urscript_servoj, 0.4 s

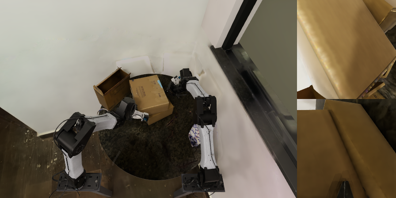R joints 6 149 122 -45 -43 31, 537 -139 135, 15 70 -69, -24 -65 -72, 0. L joints -36 110 56 12 -8 85, 408 49 174, 69 -31 -65, -57 31 -76, 0. Camera -116 -15 1114, 53 -2 -85, 0 -100 2
servoj([0.1011, 2.5921, 2.1231, -0.7895, -0.7486, 0.5337]) # right
rq_move(255) # right
servoj([-0.6225, 1.9156, 0.9824, 0.2083, -0.1462, 1.4848]) # left
rq_move(255) # left

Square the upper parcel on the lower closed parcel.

servoj([0.0692, 2.5944, 2.1647, -0.7910, -0.7763, 0.5283]) # right
servoj([-0.7211, 1.9619, 1.0513, 0.1786, -0.2020, 1.4116]) # left
